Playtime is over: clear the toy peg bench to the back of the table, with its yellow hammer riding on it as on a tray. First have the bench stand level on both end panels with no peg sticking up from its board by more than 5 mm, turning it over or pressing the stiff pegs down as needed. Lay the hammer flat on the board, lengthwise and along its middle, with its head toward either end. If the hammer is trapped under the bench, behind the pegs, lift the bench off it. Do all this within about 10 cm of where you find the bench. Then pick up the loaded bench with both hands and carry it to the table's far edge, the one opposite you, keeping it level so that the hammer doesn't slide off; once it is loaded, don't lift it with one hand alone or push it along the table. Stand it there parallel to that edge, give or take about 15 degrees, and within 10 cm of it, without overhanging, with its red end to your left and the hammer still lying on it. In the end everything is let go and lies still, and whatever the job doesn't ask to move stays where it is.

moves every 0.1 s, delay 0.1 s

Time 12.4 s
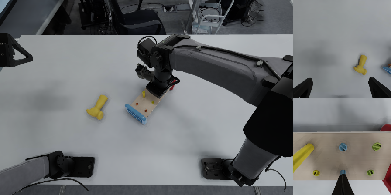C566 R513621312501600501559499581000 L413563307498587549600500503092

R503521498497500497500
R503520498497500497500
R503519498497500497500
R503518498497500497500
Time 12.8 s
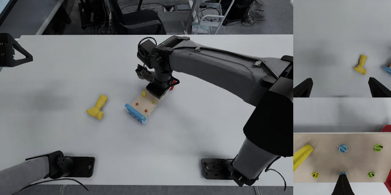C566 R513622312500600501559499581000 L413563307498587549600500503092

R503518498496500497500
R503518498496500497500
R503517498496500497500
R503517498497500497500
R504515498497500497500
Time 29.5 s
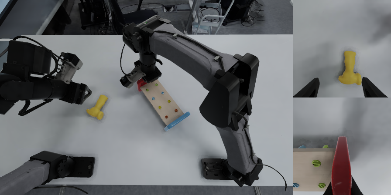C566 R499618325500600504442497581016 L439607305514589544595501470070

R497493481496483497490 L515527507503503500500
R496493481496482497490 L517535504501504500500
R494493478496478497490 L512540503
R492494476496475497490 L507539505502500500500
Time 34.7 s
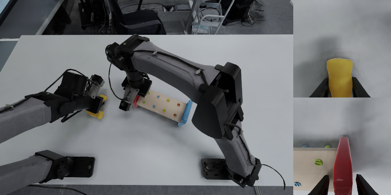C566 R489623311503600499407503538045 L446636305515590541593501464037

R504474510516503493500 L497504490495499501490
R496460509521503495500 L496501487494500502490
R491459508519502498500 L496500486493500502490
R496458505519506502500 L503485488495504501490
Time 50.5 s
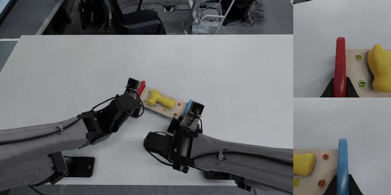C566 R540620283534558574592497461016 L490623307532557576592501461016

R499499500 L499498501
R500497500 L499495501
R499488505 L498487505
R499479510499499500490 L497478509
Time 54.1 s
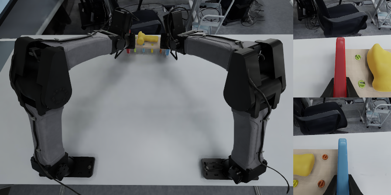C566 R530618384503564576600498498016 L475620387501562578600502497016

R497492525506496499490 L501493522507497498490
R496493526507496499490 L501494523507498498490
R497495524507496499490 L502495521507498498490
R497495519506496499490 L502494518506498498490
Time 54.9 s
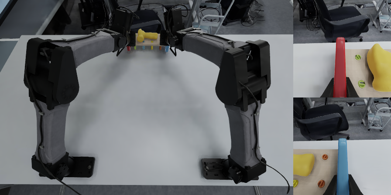C566 R530619390502563578600497500016 L474621392499561580600502500016

R497507510504497500490 L502506510505499499490
R497507510504497499490 L502505509505499499490
R497507509504497500490 L501505509504499499490
R497507509504497500490 L501505508504499499490
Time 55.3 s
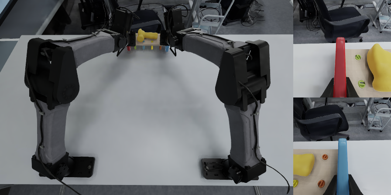C566 R530619390502563578600497500016 L474621392499560580600502500016

R496507509504497500490 L501505508504499499490
R496507509504497500490 L502505508504499499490
R497506507503498500490 L501504507503499499490
R496505504 L501502505
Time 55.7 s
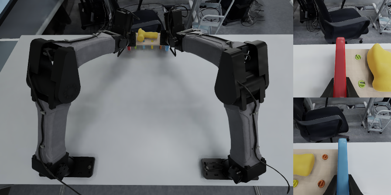C566 R530619392502561580600496500016 L475622394499558581600501500016

R496505501 L500501502
R496504500
R497504499
R497504499
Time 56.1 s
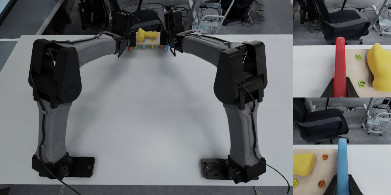C566 R530619393502559581600496501016 L475623394499557582600501501016

R498504499
R498504499
R497504498
R498503498
R498503499
R499503499
R499503499
R499503499
R498503498
R498503498
R499503499499499500540 L501499500500501500540
R499503499499500500540 L501499500500501500540
R499501499499500500531 L501500499500501500531
R500485501 L500505497
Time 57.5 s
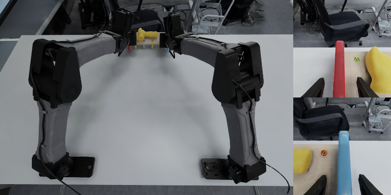C566 R530624393501561579600496501054 L475621395499556583600500501055

R502487500 L499506497
R501487500 L499506497
R501487500 L499506497
R501488500 L499506497
R500487501 L499506497
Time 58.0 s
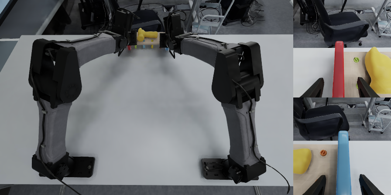C566 R530624393501561579600496501055 L475621395500556583600500501056

R500483497 L498501493499500501500
R501480493 L498495491499499501500
R502472482 L498481481
R502461474503500501500 L498462474
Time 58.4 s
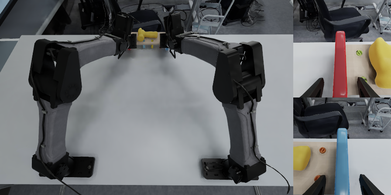C566 R530624392502563578600495501056 L474625393499559581600501501056

R503448464505500502500 L493446462
R503436461508500503500 L493438455503499500500
R506427458510501504500 L491437449503499500500
R509425458511501504500 L488441447502498500500
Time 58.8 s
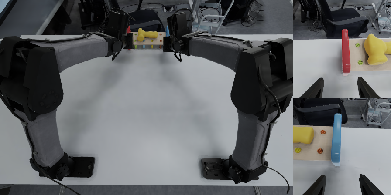C566 R533618379502568573600493503056 L472616383500559581600501500056

R507443474510502504500 L488462462501497500500
R503463490509503503500 L491482478499496501500
R500481502507503502500 L494498490498496502500
R500492503506503501500 L495507492496496502500
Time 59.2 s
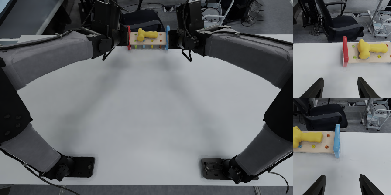C566 R535601368499564577600496504056 L470599372502554584600499498056

R500491504506503501500 L496506492496497502500
R500490505507503502500 L496505493497497502500
R499486507507503502500 L497504494497497502500
R499485507507502502500 L498501496
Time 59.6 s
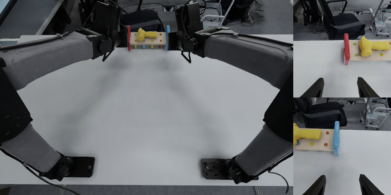C566 R535603367501565576600495504056 L469601371500556583600500499056

R499486507507502502500 L499499498
R499488506505501502500 L499497500
R499491503503500502500 L500495501
R500494501 L501495502
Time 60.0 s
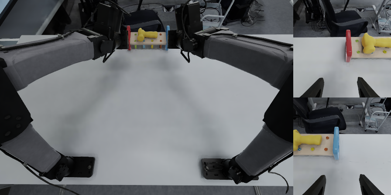C566 R535601368502561579600496501056 L469602370498558581600502502056

R500496500 L501495502
R500496500 L501495502
R500497500 L501495502
L501495502
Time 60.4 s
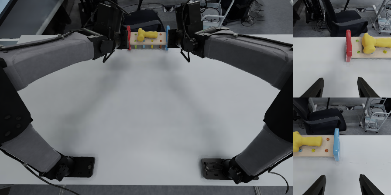C566 R535600368501560580600496501056 L469602370497558581600502502056

L501495502
L501495502
L501495502
L501495502
L501496501
L501497500
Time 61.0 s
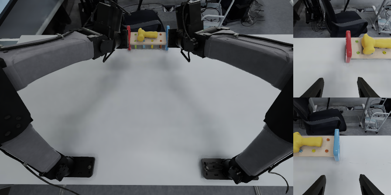C566 R535599368501560580600496501056 L469602370498558582600502502056

L500498500
hold
hold
hold
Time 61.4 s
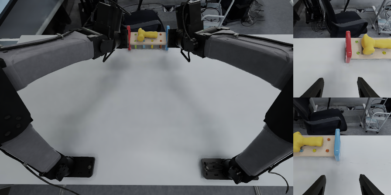C566 R535599368500560580600497502056 L469602370498558582600502502056

hold
hold
hold
hold
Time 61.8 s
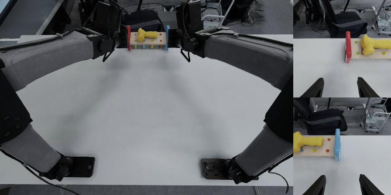C566 R535599368500560580600497502056 L469601370498557582600501502056

done
